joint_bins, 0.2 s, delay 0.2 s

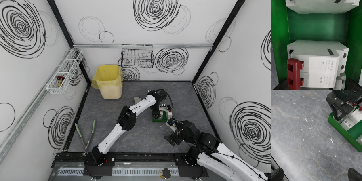R joints 45 31 33 -51 0 0, 136 -165 141, 46 47 -76, 71 -70 0, 90. L joints -49 150 144 -77 7 43, 330 -107 51, -1 -17 -99, -100 5 0, 81. Camera -130 64 888, 65 0 -76, 0 -100 0

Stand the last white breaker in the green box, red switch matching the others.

128 128 128 128 128 128 247 129 118 127 127 127 123 220
